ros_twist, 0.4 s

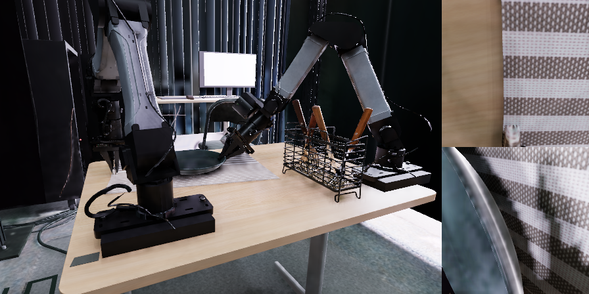R 278 63 26, 5 76 -65, -12 -64 -76, 7. L 332 378 15, 2 0 -100, -15 -99 0, 9. Camera -423 365 249, 89 -38 -24, -39 -92 0

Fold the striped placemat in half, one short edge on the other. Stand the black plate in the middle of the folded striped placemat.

right_twist: {linear: {x: -0.001, y: -0.001, z: 0.021}, angular: {x: 0.00, y: 0.00, z: 0.00}}
right_gripper: {position: 0.000}
left_twist: {linear: {x: 0.000, y: 0.000, z: 0.004}, angular: {x: 0.00, y: 0.00, z: 0.00}}
left_gripper: {position: 0.000}
